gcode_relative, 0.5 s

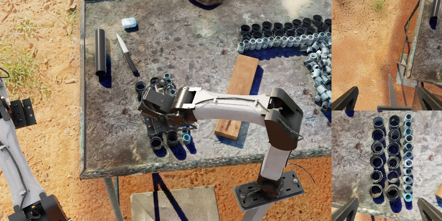R 262 -56 133, 49 0 -87, 0 -100 0, 92. L 281 362 295, 46 1 -89, 3 -100 0, 92. Camera -361 130 1255, 50 -15 -86, -28 -96 0

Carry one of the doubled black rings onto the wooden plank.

T1 G91 G1 X66.1 Y-2.1 Z-18.0 A2.1 B5.8 C0.4 S79.2
